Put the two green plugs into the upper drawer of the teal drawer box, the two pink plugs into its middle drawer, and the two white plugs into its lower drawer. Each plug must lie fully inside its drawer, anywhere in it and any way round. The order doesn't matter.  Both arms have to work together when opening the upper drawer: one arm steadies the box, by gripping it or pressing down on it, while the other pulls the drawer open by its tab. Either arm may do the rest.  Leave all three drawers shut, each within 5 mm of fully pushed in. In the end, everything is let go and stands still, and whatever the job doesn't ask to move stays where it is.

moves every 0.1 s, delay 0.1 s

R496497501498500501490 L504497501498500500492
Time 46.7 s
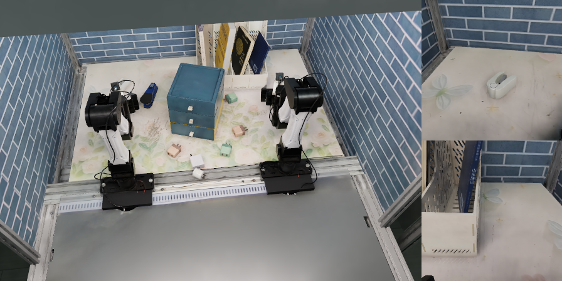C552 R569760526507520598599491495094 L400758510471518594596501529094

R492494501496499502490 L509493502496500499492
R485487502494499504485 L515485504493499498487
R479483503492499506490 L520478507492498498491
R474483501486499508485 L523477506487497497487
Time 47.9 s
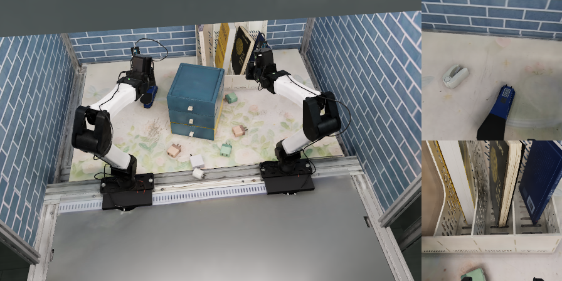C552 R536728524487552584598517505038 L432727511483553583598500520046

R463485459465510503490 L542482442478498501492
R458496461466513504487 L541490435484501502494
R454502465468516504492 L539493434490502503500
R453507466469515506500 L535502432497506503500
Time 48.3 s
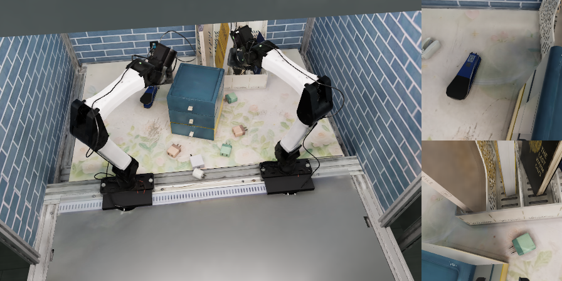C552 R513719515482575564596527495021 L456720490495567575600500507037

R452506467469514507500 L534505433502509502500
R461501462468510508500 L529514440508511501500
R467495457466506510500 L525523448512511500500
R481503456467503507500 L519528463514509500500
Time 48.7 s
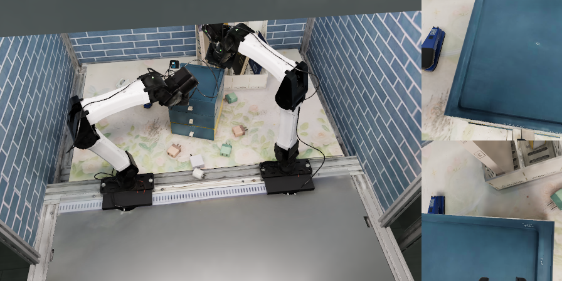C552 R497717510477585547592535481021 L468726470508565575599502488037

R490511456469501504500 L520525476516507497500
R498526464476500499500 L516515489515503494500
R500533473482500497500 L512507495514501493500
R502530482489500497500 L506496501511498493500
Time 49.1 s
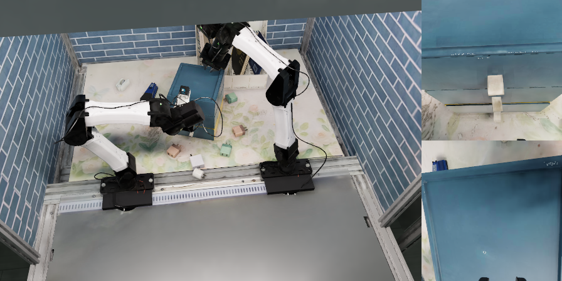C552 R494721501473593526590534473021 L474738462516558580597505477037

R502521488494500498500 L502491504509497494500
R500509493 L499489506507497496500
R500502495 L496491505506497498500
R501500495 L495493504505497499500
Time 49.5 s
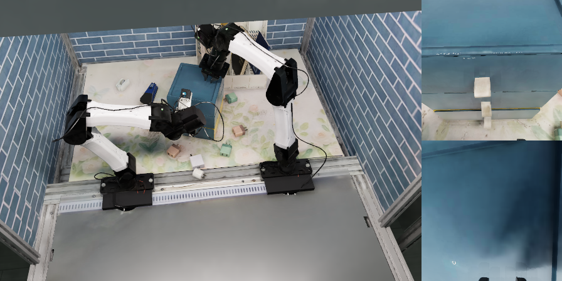C552 R494729499476595520591529471021 L476737462519554582597501477037

R501501495 L494494503504497500500
R501502495 L495495502503498500500
R502503495 L497497501
R502504494 L497499501
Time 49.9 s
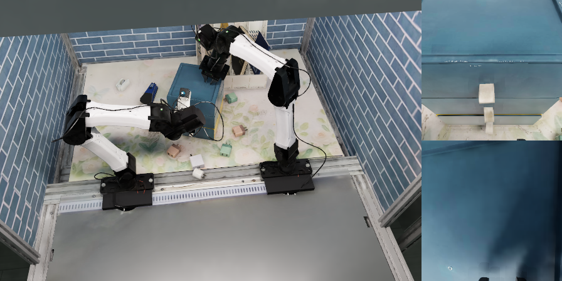C552 R494730499475594521591531471021 L476735463518551584598501479037

R502507494 L498500500
R502510494
R502513494
R502516495498500498500
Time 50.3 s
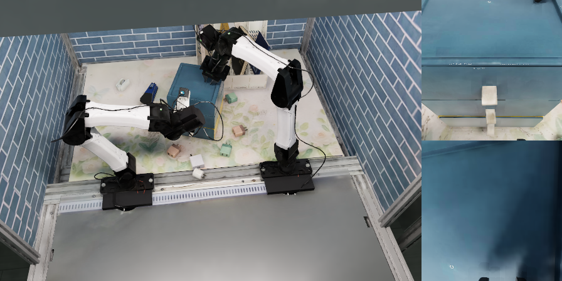C552 R494730499472593524590534472021 L475735463517551584598501479037

R502519495497500497500
R502519495496500496500
R502519495496500496500
R502519494495500495500
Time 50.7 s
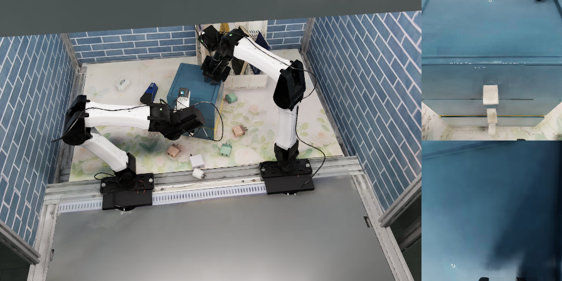C552 R494730499470592525589536472021 L475735463517551584598502479037

R502519494495500495500
R503519494495500494500
R503519494495500494500
R503519494495500494500
R503519494495500494500
R502518495495500494500 L503506507
R502517496495500494500 L505512513
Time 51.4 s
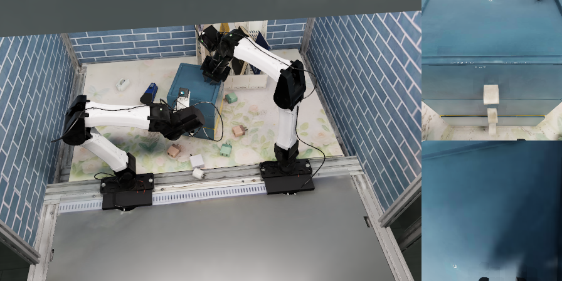C552 R494730500470592525589537472021 L475736463517551585598502480037

R502516497495500494500 L507519522
R501515498495500494500 L508522527
R501514498495500495500 L512519526
R502513498495500494500 L515515522500504499500
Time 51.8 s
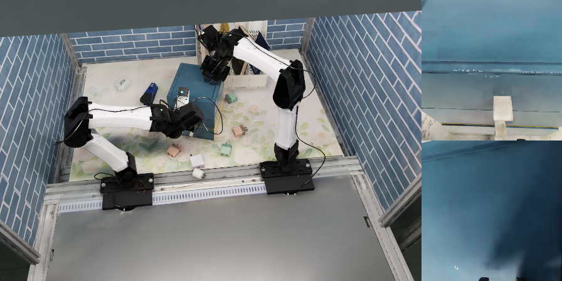C552 R493730500470592525589537472021 L474741470513551585598503483037

R503513497495500494500 L515509516500505498500
R503513497495500495500 L513507512500504498500
R504513496495500495500 L510504507500504498495
R504513496495500495500 L508504504500503499495
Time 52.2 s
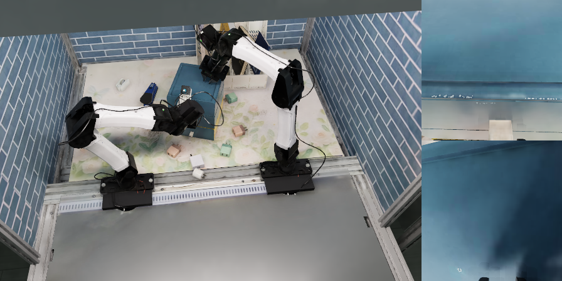C552 R493730500470592525589536472021 L476743474516551585598502481035

R504513496495500495500 L506504503500503500495
R504513496495500495500 L505504503
R504513496495500495500 L504505503
R504513496496500495500 L504505502
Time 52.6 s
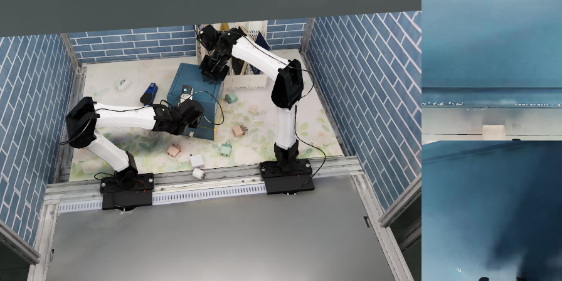C552 R493730500471592525589536472021 L477743475517551585598502479031

R504513496496500495500 L503504502499501500495
R504513496496500496500 L503502501499501499495
R504513496496500496500 L501501501500500499495
R504513496496500495500
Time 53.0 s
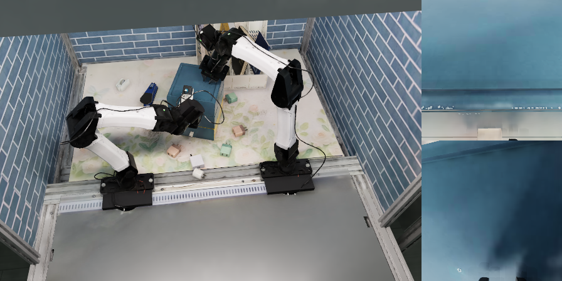C552 R493730500471592524589536472021 L478744475518551584598501478025

R504513496496500495500 L500501500500500500485
R504513496496500496500 L500500500500500500486
R504513496496500496500 L500500501500500500493
R504513496496500496500
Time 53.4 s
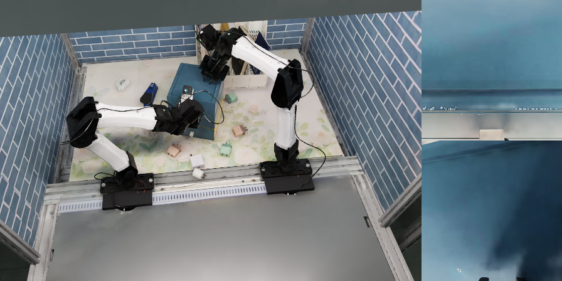C552 R493730500471592524589536472021 L477744475518551584598501479015

R504513496496500496500 L500500494
R504513496496500495500 L498500487
R504513496496500496500 L496500477500500500506
R504513496496500496500 L492500468
R504513496496500496500 L491500461
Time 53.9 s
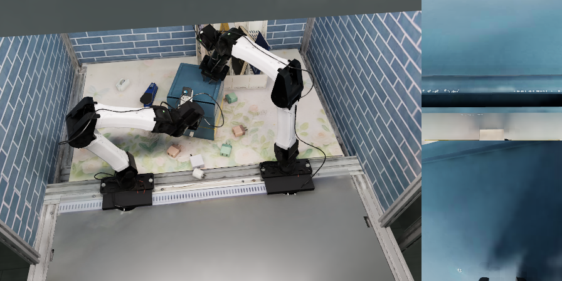C552 R493730500471592524589536472021 L476744471517551584598501479015

R504513496496500496500 L489500458
R504513496496500496500 L489499457
R504513496496500495500 L488499457
R504513496496500495500 L488499459
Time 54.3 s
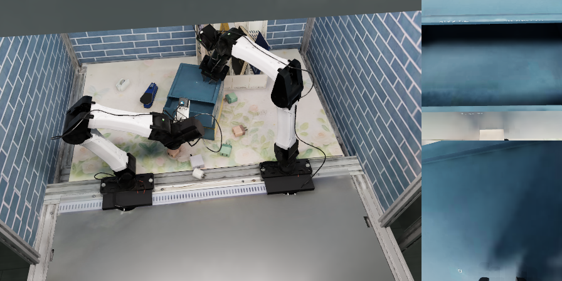C552 R493730500471592524589536472021 L474744458518549585598501479015

R504513496496500496500 L489499461
R504513496496500496500 L490498468
R504513496496500496500 L490498474
R504513496496500496500 L492498484
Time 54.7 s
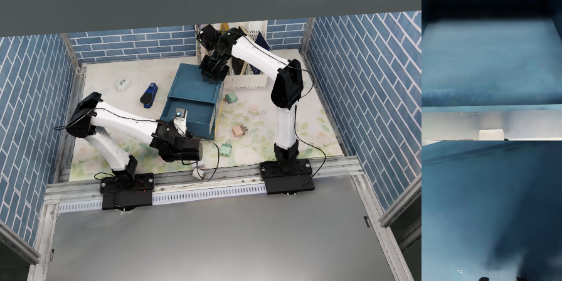C552 R493730500471592524589536472021 L472744447518549585598501478015

R504513496496500496500 L493498491
R504513496496500496500 L495498496
R504513496496500496500 L496497497
R504513496496500496500 L496497497
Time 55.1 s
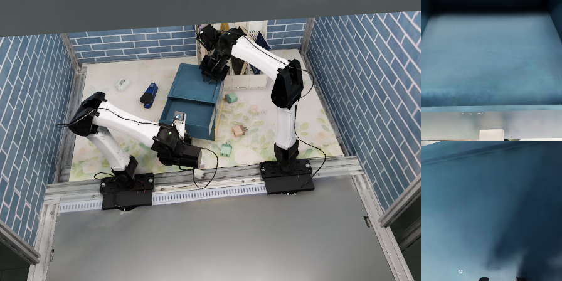C552 R493730500471592524589536472021 L472744446518549585598500479015

R504513496496500496500 L496497497
R504513496496500496500 L496498498
R504513496496500496500 L496498500
R504513496496500496500 L497497501
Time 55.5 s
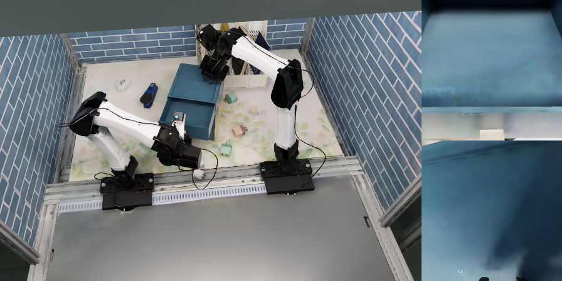C552 R493730500471592524589536472020 L471744445518551584598500480015

R504513496496500495500 L497497501
R504513496496500495500 L498498501
R504512497497501496500 L498498501
R504512497497501496500 L498498502
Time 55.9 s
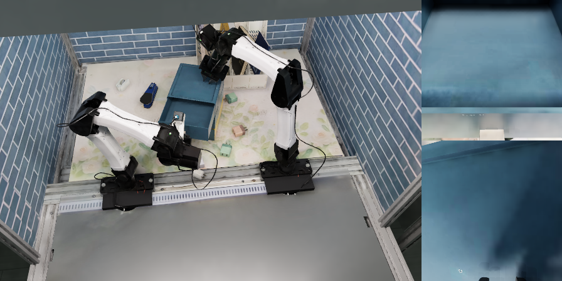C552 R493730500470592524589536472020 L471744445518551584598500480015

R504512497497500496500 L498498502
R504512497497500495500 L498498502
R505513497497500495500 L499498501
R504512497497501496500 L499498501
R504512497497501496500 L499498501
R504513497497501496500 L499498502
R505513497497500495500 L499498502
R505513497496500495500 L499498501
R505513497497500495500 L499498501
R505512497497501496500 L499498501
R504494498497501496500 L499498501501500500522
R505476498497501496500 L500498500501500500522
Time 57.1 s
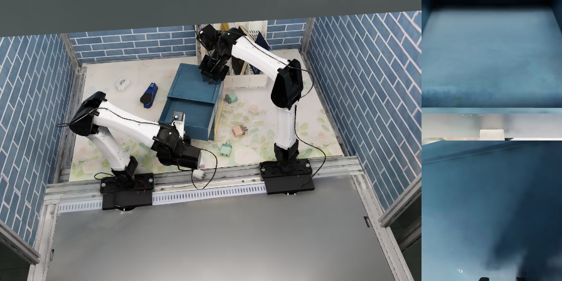C552 R493730500471593523589535472020 L470744445517551584598502479023

R512466499497504497500 L501498491500500499513
R521459499499506499500 L503499483498500497500
R539468498498512500500 L503499471496500498500
R550481501496518499500 L501499464493499500500
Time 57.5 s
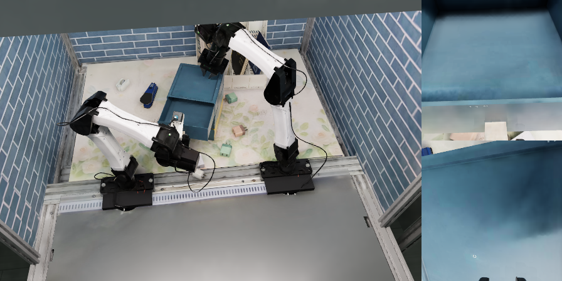C552 R495722501474594522589532468020 L470741441519550585597504476036

R566495502494525499500 L508504467489494503500
R576495499496529501500 L514510473484489506500
R583492499499533504500 L528519484481484509500
R583488501503535505500 L539526490478483511500
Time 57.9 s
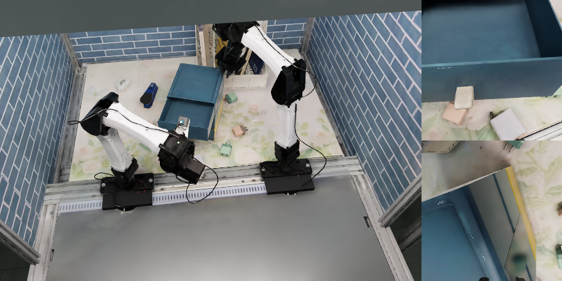C552 R522726503485597518574523436020 L479739433511559580598506482036

R581490503505536506506 L553534494475484513509
R579494504506536505506 L563540493472487514510
R575498503507535505515 L565546494470492512515
R570499503508533504512 L562550495469495511510
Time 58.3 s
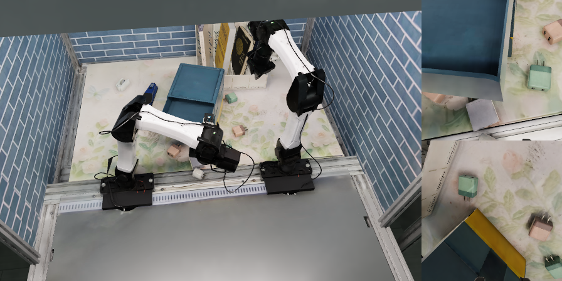C552 R546727504491597522546524415031 L497746434494572569599513495049

R558498503509528503518 L550551504468499509514
R550496504510524503512 L545551512467501507509
R537494504510518502517 L533550525465505506514
R528492503509513501512 L529550533464507505509
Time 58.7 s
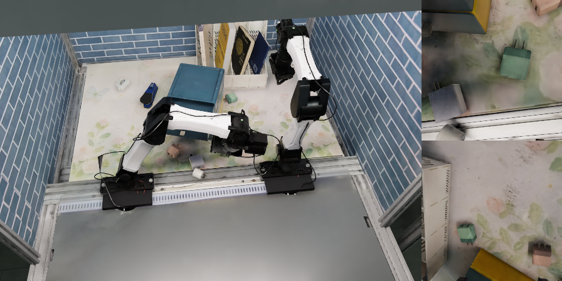C552 R564731504496597526519526405053 L510757442484587547597522494066

R515490502509507500507 L522547532467510503505
R507489501508504500500 L519544527470511502500
R502489500507502500500 L514538515476511501500
R502488500507502500500 L513532508480509500500
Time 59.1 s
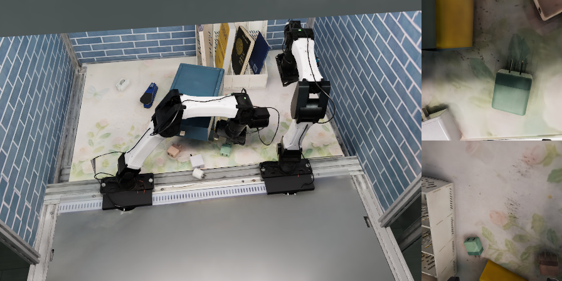C552 R568731504497596528514528405060 L511766457479595524595526483071

R502488500507501500500 L513525498485507499500
R502488500506501500500 L513520494489504497500
R502490500505501500500 L511516492492502497500
R501494500503501500500 L509515493493500497500
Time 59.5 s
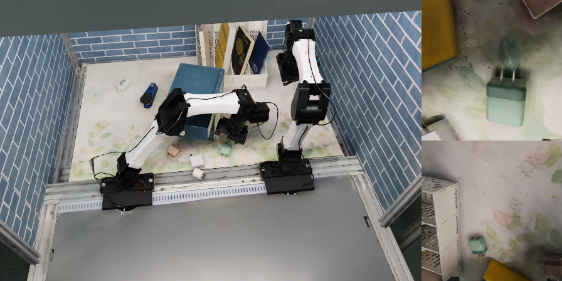C552 R568729504497595531513532406060 L513769457479596518593525474071

R501497501 L508515494494499497500
R500498501 L508515494495498497500
L508514496496498498500
L506513498497498499500
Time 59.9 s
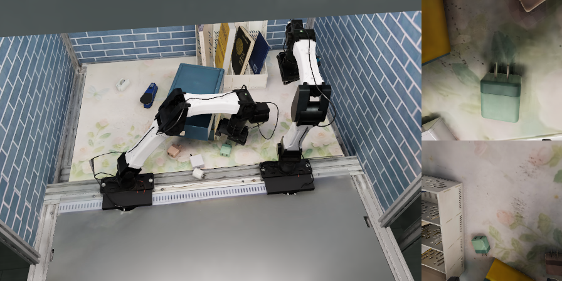C552 R568728504497594533513533406060 L514770456481597515594523473071

L503509499
L502503500
hold
L499498500
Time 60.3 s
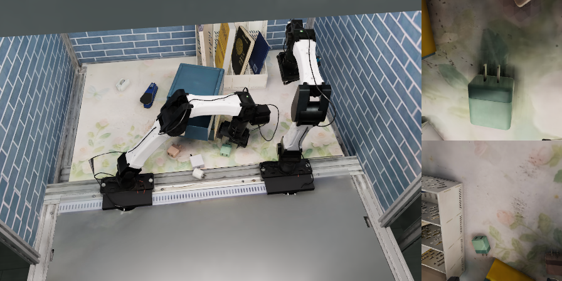C552 R568728504497594533512533406060 L515773456481597513594522473071

L499498500
L499498500
L499498500
L499498500
